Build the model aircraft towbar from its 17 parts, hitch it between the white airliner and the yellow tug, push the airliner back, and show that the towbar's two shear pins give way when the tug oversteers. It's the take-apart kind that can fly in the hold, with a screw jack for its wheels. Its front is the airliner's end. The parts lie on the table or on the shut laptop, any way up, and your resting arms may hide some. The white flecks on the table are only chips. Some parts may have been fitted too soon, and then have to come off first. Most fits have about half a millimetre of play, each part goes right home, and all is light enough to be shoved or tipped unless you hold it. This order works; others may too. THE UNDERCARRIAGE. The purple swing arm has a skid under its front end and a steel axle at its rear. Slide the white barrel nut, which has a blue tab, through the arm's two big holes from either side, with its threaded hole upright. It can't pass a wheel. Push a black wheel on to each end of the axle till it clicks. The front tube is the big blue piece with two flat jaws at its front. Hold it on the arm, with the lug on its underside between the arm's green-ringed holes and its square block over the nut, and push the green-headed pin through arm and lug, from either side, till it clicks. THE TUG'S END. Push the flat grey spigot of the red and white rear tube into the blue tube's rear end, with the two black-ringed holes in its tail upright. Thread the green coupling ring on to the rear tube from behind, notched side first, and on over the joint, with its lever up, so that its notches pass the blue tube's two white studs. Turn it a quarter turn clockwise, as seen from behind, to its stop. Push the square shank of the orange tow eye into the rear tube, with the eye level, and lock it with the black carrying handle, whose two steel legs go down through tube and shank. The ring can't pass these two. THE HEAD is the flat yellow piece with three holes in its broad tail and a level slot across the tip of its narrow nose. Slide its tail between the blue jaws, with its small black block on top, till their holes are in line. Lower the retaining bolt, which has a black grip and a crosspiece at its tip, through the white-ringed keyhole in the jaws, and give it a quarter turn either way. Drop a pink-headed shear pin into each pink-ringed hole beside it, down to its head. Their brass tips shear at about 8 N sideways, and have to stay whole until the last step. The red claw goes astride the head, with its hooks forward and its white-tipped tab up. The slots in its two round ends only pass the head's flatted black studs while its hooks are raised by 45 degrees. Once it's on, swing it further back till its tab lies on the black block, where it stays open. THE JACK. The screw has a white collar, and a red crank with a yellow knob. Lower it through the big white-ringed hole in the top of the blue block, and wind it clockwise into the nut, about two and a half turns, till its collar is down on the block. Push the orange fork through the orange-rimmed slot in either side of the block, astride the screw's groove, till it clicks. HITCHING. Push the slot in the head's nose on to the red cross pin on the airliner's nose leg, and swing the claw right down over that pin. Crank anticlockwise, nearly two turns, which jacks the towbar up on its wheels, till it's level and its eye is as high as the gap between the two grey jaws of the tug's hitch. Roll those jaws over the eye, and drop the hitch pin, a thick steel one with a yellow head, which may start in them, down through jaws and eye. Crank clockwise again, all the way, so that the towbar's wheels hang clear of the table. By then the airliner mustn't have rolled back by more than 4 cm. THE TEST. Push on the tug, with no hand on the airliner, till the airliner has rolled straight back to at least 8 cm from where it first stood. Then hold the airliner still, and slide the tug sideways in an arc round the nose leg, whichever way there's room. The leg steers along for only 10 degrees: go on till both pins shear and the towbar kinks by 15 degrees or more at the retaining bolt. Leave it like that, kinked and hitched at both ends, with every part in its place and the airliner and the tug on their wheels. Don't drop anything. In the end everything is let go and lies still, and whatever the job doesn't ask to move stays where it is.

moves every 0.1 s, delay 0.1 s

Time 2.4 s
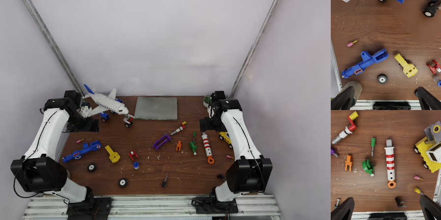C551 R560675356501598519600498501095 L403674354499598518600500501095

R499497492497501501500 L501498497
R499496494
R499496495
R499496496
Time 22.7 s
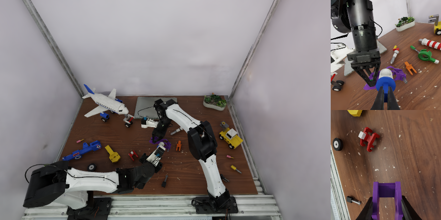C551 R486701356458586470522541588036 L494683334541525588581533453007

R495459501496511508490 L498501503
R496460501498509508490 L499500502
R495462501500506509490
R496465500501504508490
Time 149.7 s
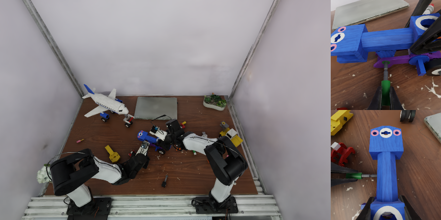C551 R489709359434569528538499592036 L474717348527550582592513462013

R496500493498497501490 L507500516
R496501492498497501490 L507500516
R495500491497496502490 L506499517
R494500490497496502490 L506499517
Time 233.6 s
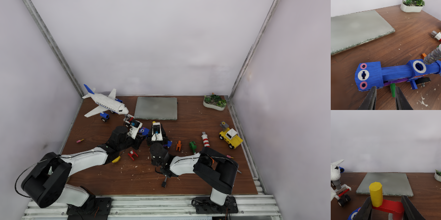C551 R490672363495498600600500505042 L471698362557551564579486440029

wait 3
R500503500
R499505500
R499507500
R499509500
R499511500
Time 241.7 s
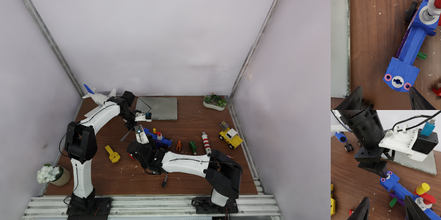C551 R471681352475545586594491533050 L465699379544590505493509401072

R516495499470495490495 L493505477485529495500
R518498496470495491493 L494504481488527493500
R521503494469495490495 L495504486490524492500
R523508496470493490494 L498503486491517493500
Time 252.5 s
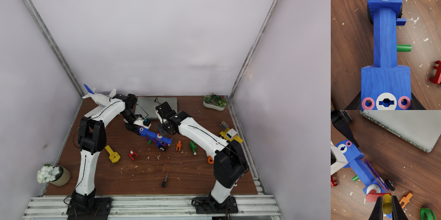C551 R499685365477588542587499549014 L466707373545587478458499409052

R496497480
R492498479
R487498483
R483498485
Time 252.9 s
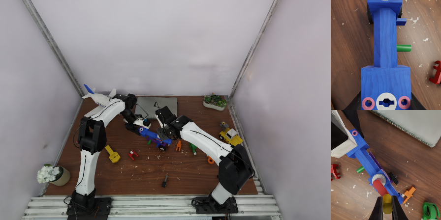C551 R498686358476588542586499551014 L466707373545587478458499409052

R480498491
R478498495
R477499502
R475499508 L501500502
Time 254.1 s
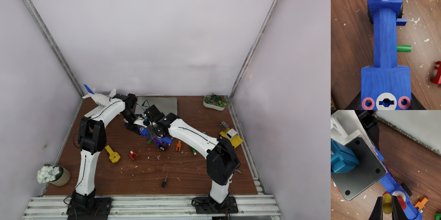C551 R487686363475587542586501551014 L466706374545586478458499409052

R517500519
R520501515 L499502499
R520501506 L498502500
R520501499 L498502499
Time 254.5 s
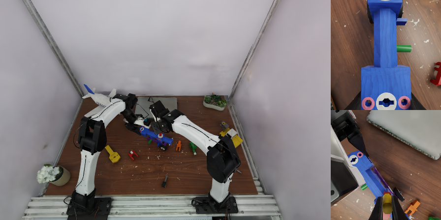C551 R492686369475587543587501549014 L467706374546586478458500409052

R518499492 L498501499
R517498488 L498502499
R512498483 L498502499
R507498479 L499502500
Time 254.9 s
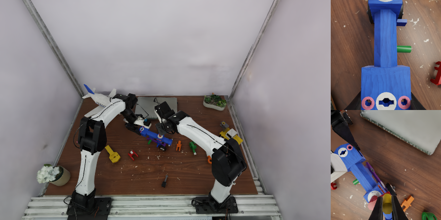C551 R498687367476587543587499549014 L467706373546586478457500410052

R501498478
R497498478
R490498479
R486498481
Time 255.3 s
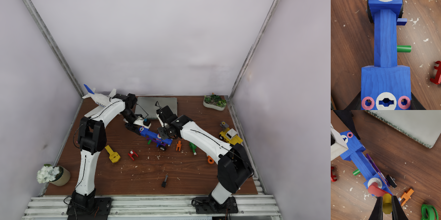C551 R500687361477587543587498550014 L466706374546586478457500410052

R488498487 L501501499
R486498491 L502501498
R486497494 L503501498
R485497495 L502501499
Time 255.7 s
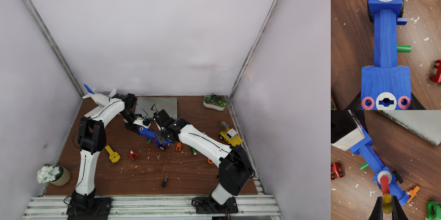C551 R496687356476587542586499551014 L466706374546586478458500409052

R488497498
R488497500
R487497502
R484497503
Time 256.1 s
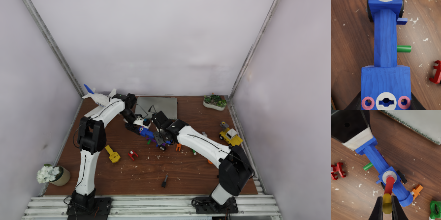C551 R495687355476587542587499550014 L466706373546586478458499409052

R483497504
R484497504
R488497504
R491497504
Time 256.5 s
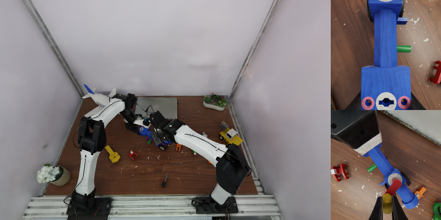C551 R492687355476587542586500550014 L466706374546586478458499409052

R492497503
R492497503
R492497503
R492497503
R494498503
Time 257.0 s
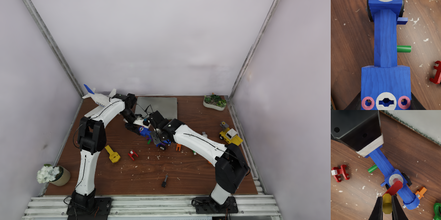C551 R491687355476588542587499550014 L466706374546586478458499409052

R496498502
R498498501
R498498501
R498498501
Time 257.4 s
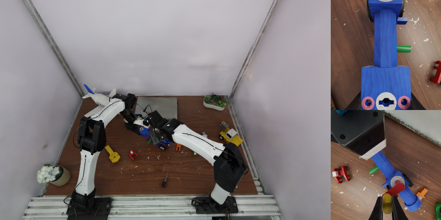C551 R490687356476588542587499550014 L466706374546586478458499409052

R499498501
R499498501
R499498501
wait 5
R494499505
R489499509
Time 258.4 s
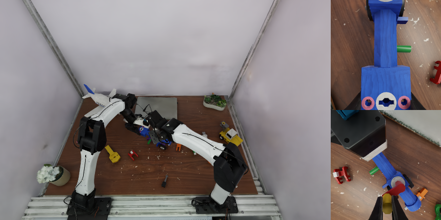C551 R490686356476587543587500550014 L466706374546586478458499409052

R488499516
R492501519
R498501521
R502500522
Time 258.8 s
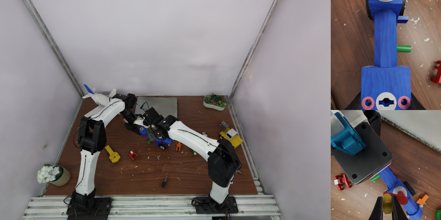C551 R486686362477587543587499549014 L466706374546586478458500409052

R507500521
R511499520
R514499516
R516500513
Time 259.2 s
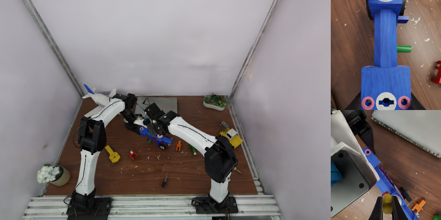C551 R488686366476587542587500549014 L466706374546586479458500409052

R516500510 L499501498
R512500506
R512500503 L499501499
R513500501 L499501498
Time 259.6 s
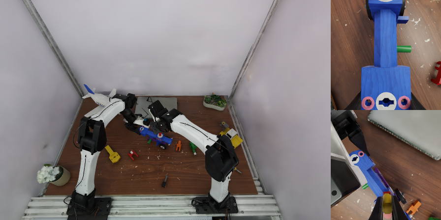C551 R490686369475588542587500550014 L466706374546586479458500409052

R516500501 L498501498
R518500500 L499501499
R518498498 L499500498
R515498497
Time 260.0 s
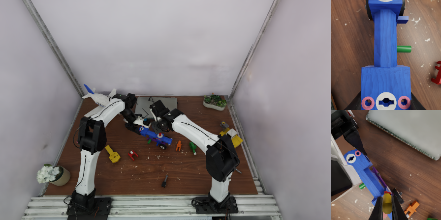C551 R492687369475587542587500550014 L466706374546586479458500409052

R512498497 L499500498
R510498496
R510498497
R510498497
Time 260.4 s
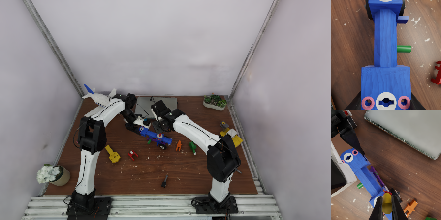C551 R493687369476587542586500550014 L466707374546586478458499409052

R510497497
R507497498
R504497498
R503497499
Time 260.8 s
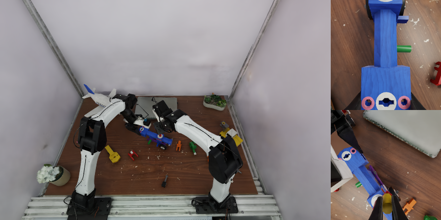C551 R495687369475587542586500550014 L467707373546586478458499409052

R502498500
R501498500
R501498501
R501498501
R501498501
R501498501
R501498501
R501498501
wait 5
R506499496
R511499491
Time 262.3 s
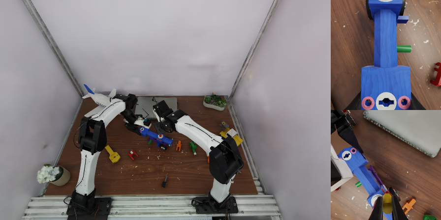C551 R495687368475587542586500550014 L467706373546586478458499409052

R512500484
R512502479 L497502502
R508506476 L495503505
R505508473497501497500 L492504507502498502490
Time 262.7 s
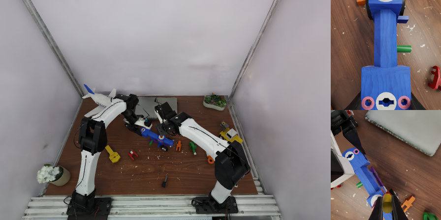C551 R497684365472585544586501551014 L469705371547585475455499411052

R499510472496501496500 L491506510502496503490
R496511471495501495500 L491506513503495503490
R492513473494501496500 L491507515503494503490
R489514474493500496500 L492507516503494502490
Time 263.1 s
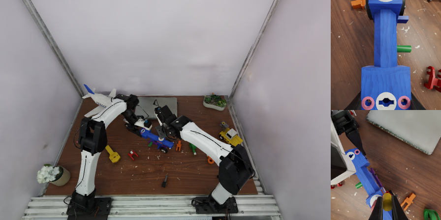C551 R497683362474584548587499549014 L469704369547584473452498412052

R487514475493499497500 L492507517503493502490
R487514476493497498500 L493507518503492502490
R486513479493496498500 L494507519503491502490
R484514480492495498500 L495507519503491502490
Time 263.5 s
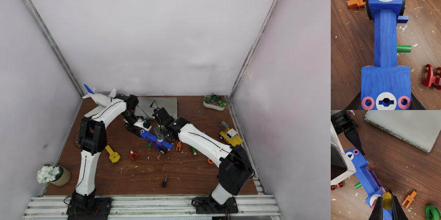C551 R496683361477584550589498546014 L468704368546584472450498413052

R481513481492495498500 L496507519503491502490
R478513482492495498500 L496507520503491502490
R476513483492494499500 L496507521504491502490
R477514484493494499500 L497507521504491501490
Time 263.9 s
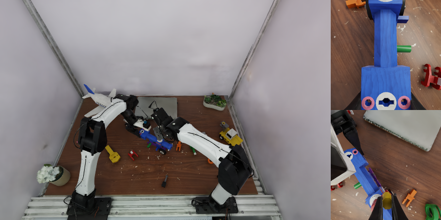C551 R496683361479584550590497544014 L467704368545584471450497413052

R478514483493493500500 L498507521504491501490
R479513483493493500500 L499507520504491501490
R479513483493493500500 L499507521504491501490
R479513483493493500500 L499507520504491501490
R479513483493493500500 L499507520504491501490
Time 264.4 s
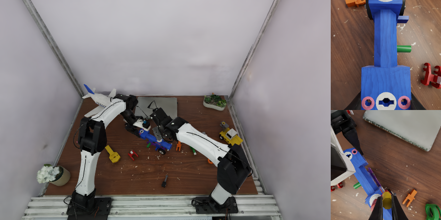C551 R495683361479584550590496544014 L467705368545585471450497414052

R482512484493494500500 L500507520504490501490
R484510485494494501500 L501506521504490500490
R484510486494494501500 L502505521504490500490
R484510486494494501500 L502505522504490500490
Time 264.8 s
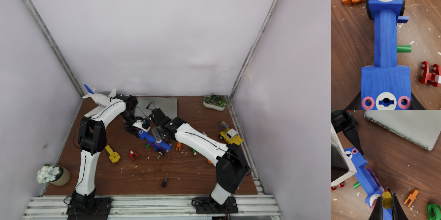C551 R494684360480585549589496545014 L466705367543585470449496414052

R484510486494494501520 L502505522504490500490
R485510486494494501520 L502505522504490500490
R488511488495495500512 L505503519504491498490
R500514496496499498500 L511499507501496495490
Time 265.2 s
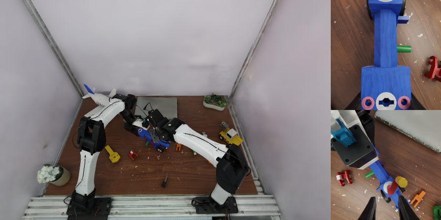C551 R489683356473585545587500550033 L463707373541588478456498410052

R505514501497502496500 L514498499499500495490
R506513502497502496500 L511498495498501495490
R513511503498501497500 L510505495497502495490
R519505504 L510513495498502495490
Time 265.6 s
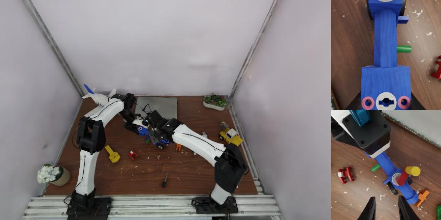C551 R489685355474587542586501551033 L464707375543588481459500409052

R524501502500501499500 L507513496498502496490
R526497500500500499500 L505510497498502497490
R518485498 L504503499499502497490
R511480497502499500500 L504500499500502497490
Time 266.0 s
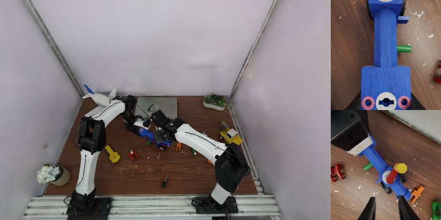C551 R496687357477588541587500549033 L465710374545587479459498409052

R507482496 L503500499
R503481498 L503500499
R501479500503499501500 L502500499
R500478501504499502500 L502500498
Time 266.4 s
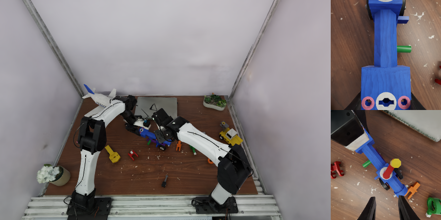C551 R497685356478589540587499549033 L466710374545587479459500409052

R500479502504499502500 L501500498
R501479502504499502500
R500480502504499502500
R500483501503499502500
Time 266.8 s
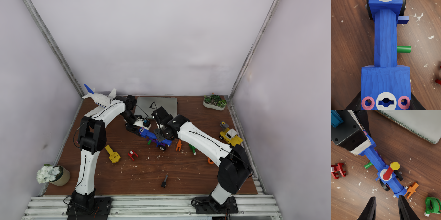C551 R496683356478589540587500549033 L466710374546586479458500409052

R501486500503500502500
R501487500503500502500
R501488501503500502500
R501488501503500502500
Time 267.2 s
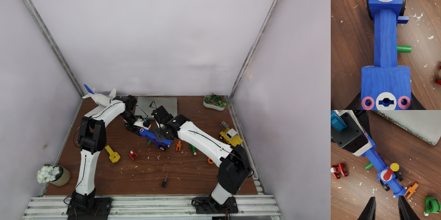C551 R496682356477589541587500549033 L466710374546586479458500409052

R501488501503500501500
R501490501
R500494501
hold
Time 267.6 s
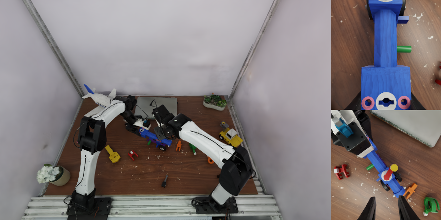C551 R496678356475587543587500549033 L466710374546586479458500409052

hold
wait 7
R497502510500499500500
R495503518
R493504523
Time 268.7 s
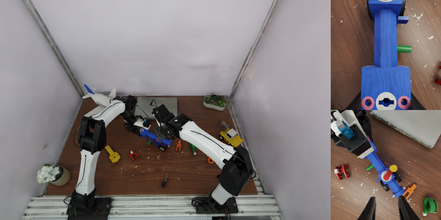C551 R496678358476587543587500550033 L466710374546586479458500409052

R494508517
R494509513
R494507511
R493506513
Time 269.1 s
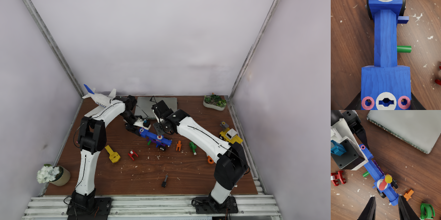C551 R496678363477587544587498549033 L466710374546586478458500409052

R494507512
R494507511
R494507510
R493506511
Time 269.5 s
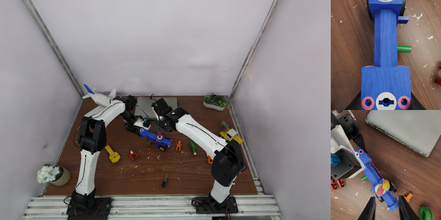C551 R495679367477587544587498549033 L466710374546586478458500409052

R494507509
R495507506
R495507503
R495506502
